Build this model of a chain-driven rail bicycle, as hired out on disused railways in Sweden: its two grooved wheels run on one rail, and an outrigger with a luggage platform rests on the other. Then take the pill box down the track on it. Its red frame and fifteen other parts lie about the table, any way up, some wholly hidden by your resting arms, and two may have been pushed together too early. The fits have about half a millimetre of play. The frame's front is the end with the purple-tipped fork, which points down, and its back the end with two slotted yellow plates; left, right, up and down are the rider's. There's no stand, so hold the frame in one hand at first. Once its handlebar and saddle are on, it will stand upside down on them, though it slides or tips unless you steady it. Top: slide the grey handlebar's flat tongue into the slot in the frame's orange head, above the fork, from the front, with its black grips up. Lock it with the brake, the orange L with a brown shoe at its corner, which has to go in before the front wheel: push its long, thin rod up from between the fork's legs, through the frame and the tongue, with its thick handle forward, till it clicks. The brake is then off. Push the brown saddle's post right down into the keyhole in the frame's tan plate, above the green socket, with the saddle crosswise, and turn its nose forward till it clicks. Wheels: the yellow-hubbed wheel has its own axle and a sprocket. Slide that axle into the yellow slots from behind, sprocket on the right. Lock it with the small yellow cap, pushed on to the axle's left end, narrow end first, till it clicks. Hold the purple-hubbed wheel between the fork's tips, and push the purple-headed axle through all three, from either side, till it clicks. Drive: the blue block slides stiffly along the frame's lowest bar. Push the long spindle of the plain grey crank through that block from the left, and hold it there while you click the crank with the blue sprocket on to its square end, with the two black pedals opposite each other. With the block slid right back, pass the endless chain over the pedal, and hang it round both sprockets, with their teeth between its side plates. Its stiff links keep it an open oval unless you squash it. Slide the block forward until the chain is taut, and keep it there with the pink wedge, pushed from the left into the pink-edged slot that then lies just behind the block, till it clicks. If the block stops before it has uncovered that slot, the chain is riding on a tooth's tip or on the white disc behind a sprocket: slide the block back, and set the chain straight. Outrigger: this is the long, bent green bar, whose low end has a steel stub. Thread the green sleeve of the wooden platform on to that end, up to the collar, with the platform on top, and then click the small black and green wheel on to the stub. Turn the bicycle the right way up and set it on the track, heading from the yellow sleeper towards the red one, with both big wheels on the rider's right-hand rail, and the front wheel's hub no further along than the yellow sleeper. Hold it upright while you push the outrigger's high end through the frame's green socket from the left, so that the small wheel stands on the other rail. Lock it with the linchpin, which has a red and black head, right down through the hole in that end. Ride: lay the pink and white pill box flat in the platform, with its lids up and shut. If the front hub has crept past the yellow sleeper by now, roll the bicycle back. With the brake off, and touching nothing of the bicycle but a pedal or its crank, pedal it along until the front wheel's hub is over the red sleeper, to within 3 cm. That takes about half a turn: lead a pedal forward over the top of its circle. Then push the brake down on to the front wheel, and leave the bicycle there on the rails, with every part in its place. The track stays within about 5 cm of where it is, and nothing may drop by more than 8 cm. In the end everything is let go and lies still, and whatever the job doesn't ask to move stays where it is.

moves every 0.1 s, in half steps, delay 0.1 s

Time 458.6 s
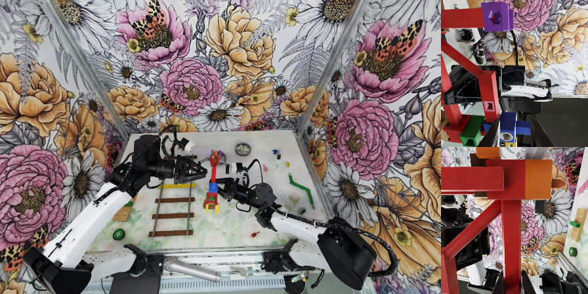C550 R497651332406484530488598515014 L496628326597523499522404481030

R503440495512496515490
R503438497512498515490
R504438499513498517490
R504444499512498515490
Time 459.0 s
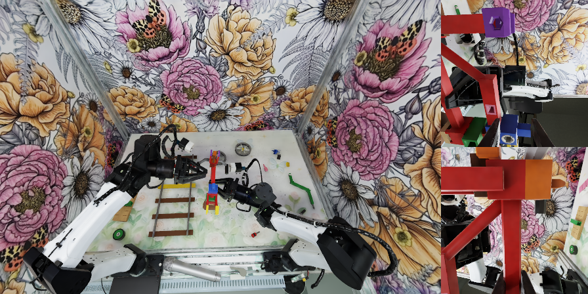C550 R496649331406483529487598516014 L496628326597523499522404480030

R505458497509498512490
R503476495506500507490
R501490498
R501494498
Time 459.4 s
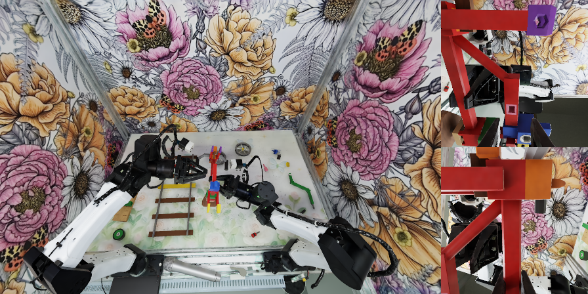C550 R497644331407477527482596520014 L496628326597523499522404480030

R501496498
hold
hold
hold
hold
